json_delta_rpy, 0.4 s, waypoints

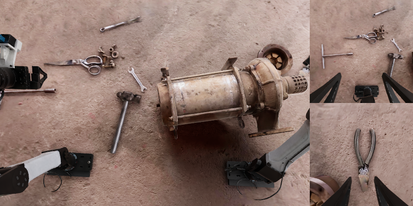R 458 -654 60, 26 -24 -93, -66 -75 1, 51. L 275 427 296, 42 0 -91, -1 -100 0, 95. Camera 56 -3 882, 24 4 -97, 5 -100 -3

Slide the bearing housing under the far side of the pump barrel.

{"right": {"position": {"x": 24.3, "y": 71.0, "z": 48.4}, "rotation": {"roll": 2.8, "pitch": -3.3, "yaw": -1.7}, "grip": 0.55}, "left": {"position": {"x": -0.1, "y": -0.1, "z": 0.0}}}
